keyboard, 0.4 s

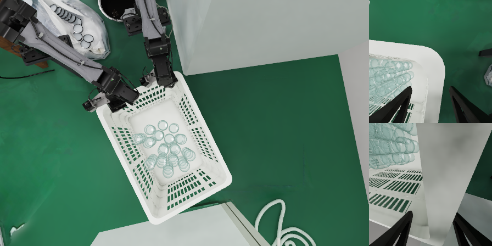R 4 795 243, 21 96 -17, -41 25 88, 74. L -250 791 124, -30 92 -26, -55 6 83, 74. Camera 1110, 10 99 5, 99 -10 0

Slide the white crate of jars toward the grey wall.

R> w1 x1 L> f1 x1
